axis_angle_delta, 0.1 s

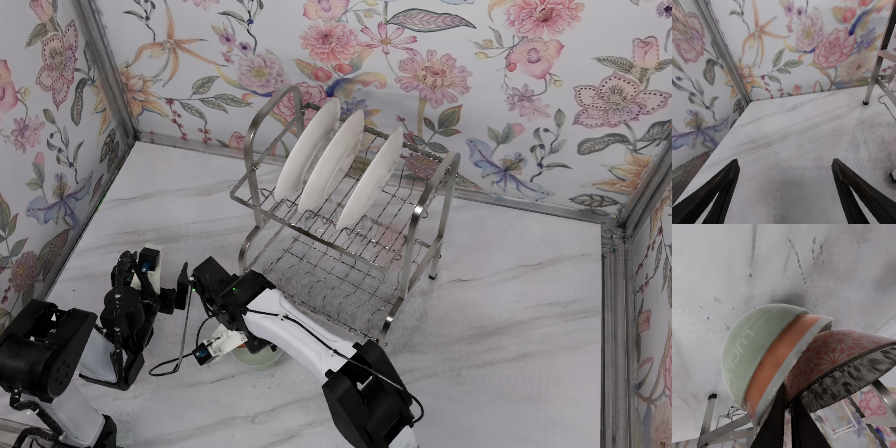R 289 98 101, 39 3 -92, 62 73 29, 5. L 363 323 112, 98 13 -16, 10 -98 -18, 94. Camera -251 -175 1204, 58 14 -80, 24 -97 0

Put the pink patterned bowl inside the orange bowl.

right position: -0.3 -0.3 -1.0; rotation: -0.54 0.81 0.22 1.3; gripper: 0.0
left position: 0.0 0.0 0.0
